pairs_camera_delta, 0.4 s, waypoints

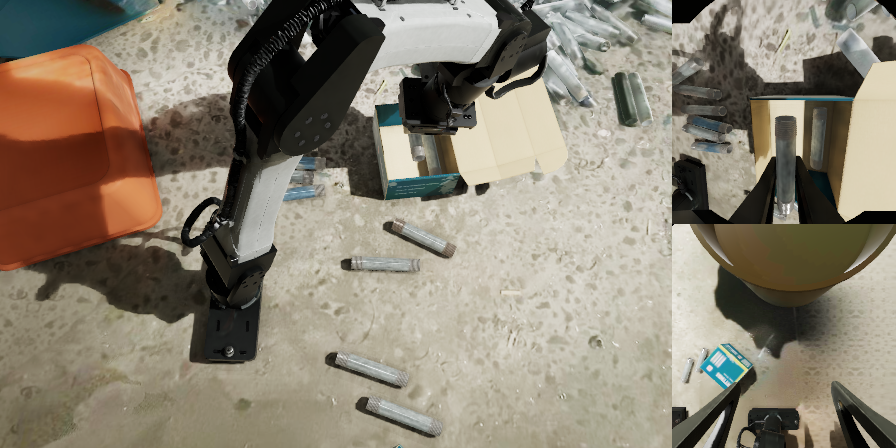R 124 437 286, 44 38 81, -2 91 -42, 94. L 117 -144 794, -24 20 95, 97 0 24, 19. Camera 750, 0 -42 -91

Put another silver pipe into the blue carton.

R: position x=+0 y=+0 z=+0 | L: position x=-8 y=+9 z=+15 rotation rx=-0.6 ry=-0.7 rz=+0.4 grip=-13
